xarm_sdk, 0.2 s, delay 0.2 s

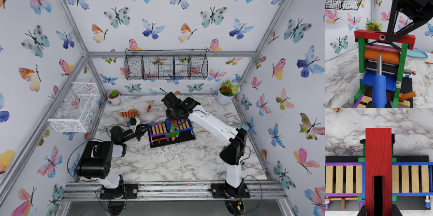R 358 2 220, 49 10 -87, 19 -98 0, 24. L 311 150 181, 45 -89 2, -89 -45 6, 12. Camera -117 68 881, 63 0 -78, -1 -100 0
right.set_servo_cartesian([358.4, 2.5, 219.6, -179.9, -30.1, 11.2])
right.set_gripper_position(215)
left.set_servo_cartesian([311.2, 150.1, 181.4, 68.8, -86.3, 48.0])
left.set_gripper_position(108)

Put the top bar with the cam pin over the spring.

right.set_servo_cartesian([358.1, 2.3, 219.7, -179.8, -30.2, 11.2])
right.set_gripper_position(328)
left.set_servo_cartesian([311.2, 150.1, 181.1, 69.1, -86.3, 47.8])
left.set_gripper_position(0)
